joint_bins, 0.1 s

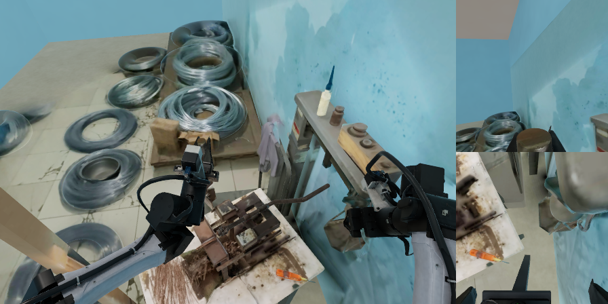R joints -23 65 91 -91 -11 -21, 199 -359 298, 46 1 -89, 0 -100 -1, 92. L joints -48 86 65 54 -29 22, 353 39 464, 85 -22 48, -21 -97 -8, 21. Camera -87 -15 865, 71 -1 -71, -5 -100 -3

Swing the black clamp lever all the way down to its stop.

128 128 128 128 128 128 255 122 130 125 139 130 142 0
